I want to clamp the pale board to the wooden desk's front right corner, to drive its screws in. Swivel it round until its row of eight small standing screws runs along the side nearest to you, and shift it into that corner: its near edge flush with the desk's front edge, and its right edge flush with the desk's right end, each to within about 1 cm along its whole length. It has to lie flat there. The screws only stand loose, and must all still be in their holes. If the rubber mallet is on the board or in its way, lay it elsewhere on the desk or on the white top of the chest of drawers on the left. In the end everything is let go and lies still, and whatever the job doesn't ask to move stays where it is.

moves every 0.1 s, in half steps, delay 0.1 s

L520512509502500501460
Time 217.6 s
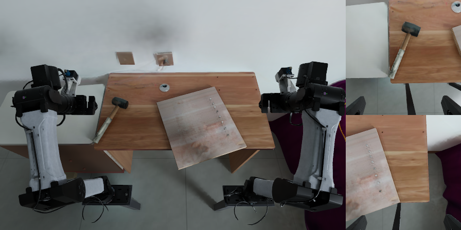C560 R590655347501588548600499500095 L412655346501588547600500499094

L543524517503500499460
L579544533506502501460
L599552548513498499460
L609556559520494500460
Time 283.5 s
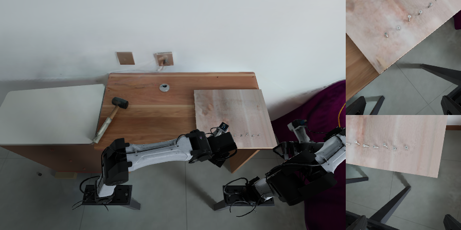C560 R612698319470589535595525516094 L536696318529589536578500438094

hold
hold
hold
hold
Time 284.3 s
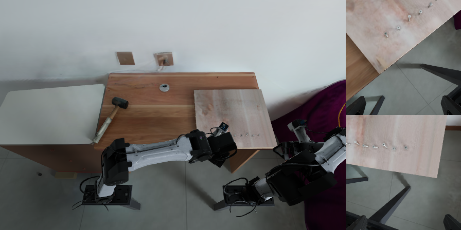C560 R612698319471589535595525516094 L536696318529589536578500438094

done
